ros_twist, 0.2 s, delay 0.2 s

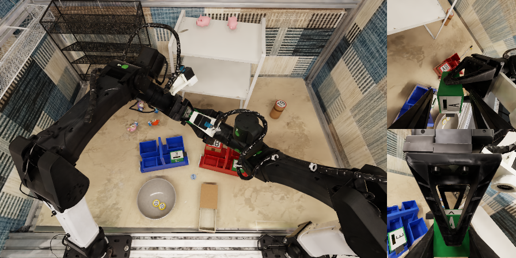R 352 4 229, 60 79 -10, 72 -48 50, 46. L 353 17 244, -1 -73 -68, -69 -49 53, 62. Camera -2 0 744, 52 1 -86, 0 -100 -1

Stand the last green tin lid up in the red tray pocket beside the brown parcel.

right_twist: {linear: {x: 0.000, y: 0.000, z: 0.000}, angular: {x: 0.00, y: 0.00, z: 0.00}}
right_gripper: {position: 0.035}
left_twist: {linear: {x: 0.000, y: 0.000, z: 0.000}, angular: {x: -0.01, y: -0.01, z: 0.01}}
left_gripper: {position: 0.058}
